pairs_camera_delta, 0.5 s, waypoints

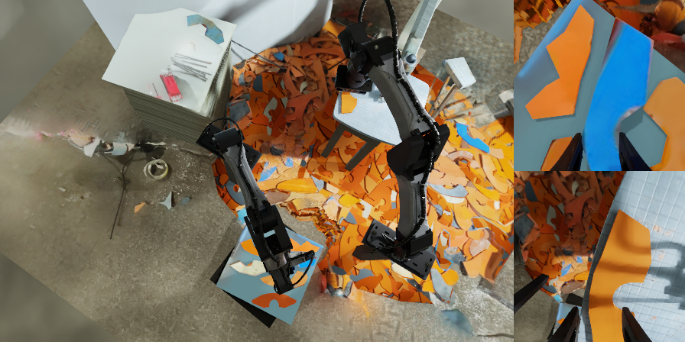R 277 -252 969, 6 6 100, 98 16 -7, 40. L 129 353 1263, 39 17 90, 22 94 -27, 35. Camera 1420, 0 -28 -96

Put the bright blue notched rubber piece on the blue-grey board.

R: position x=+1 y=+2 z=+11 rotation rx=+2.3 ry=-0.7 rz=+0.9 grip=+1 | L: position x=-3 y=+2 z=+11 rotation rx=+0.1 ry=+0.1 rz=+0.4 grip=-35
